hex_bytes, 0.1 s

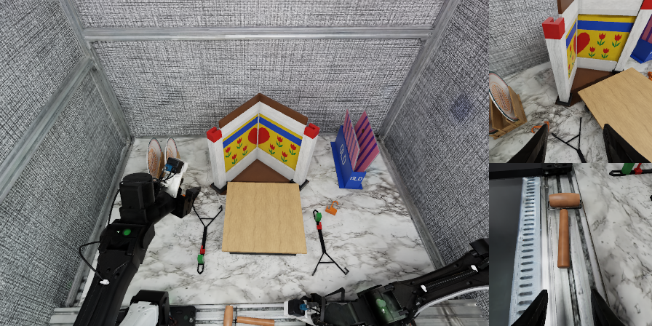R 124 818 147, -77 63 9, 12 0 99, 45. L -158 607 433, 43 42 80, 88 1 -48, 56. Camera 873, 0 76 65, 100 0 0

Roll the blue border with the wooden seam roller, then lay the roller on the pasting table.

7E77E78208177E17ED8A1800800800800800800694
